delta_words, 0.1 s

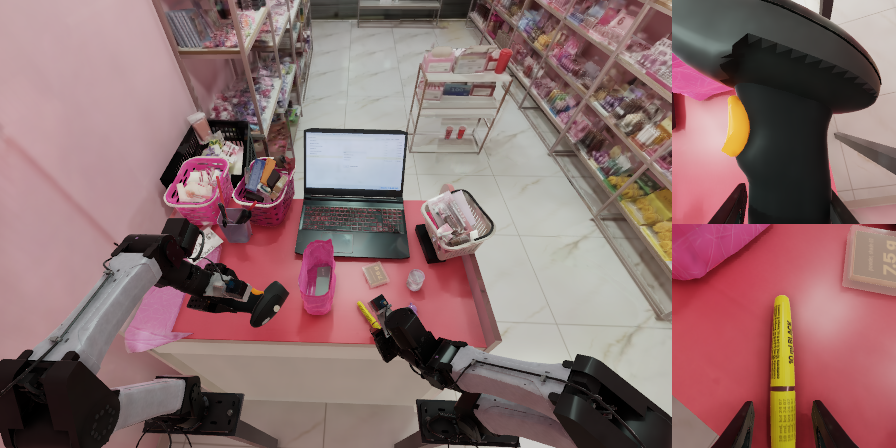R 101 781 294, -38 72 59, 84 0 54, 40. L -245 645 313, 53 85 4, -24 19 -95, 51. Camera 804, -1 77 64, 100 2 0

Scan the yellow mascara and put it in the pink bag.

R right 3 down 8 near 4 tipaway 0 close 9 L right 0 tipaway 0 close 5
